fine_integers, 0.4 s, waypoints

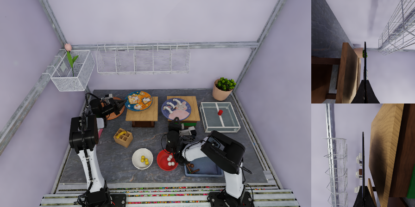R 381 -69 156, 97 -25 -2, -3 -4 -100, 2. L 526 242 154, 59 -81 -3, 5 0 100, 2. Camera -113 52 887, 64 0 -77, -2 -100 -1
38071,-6936,15553,-11298,13973,-14135,241,52580,24198,15396,15282,5274,4580,240

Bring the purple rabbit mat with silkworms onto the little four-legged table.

38112,-7001,16584,-11052,14090,-13960,0,52877,24240,16390,15278,5150,4696,0
